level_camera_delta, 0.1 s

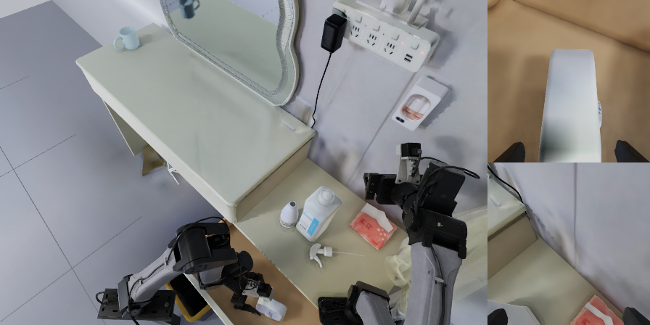R 359 634 381, 0 58 81, 100 3 -2, 92. L 55 1035 150, 69 60 -39, -40 -13 -91, 72. Camera 932, 0 83 56, 100 0 0

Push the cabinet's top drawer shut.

R500500500500500500500 L483478508499501498501
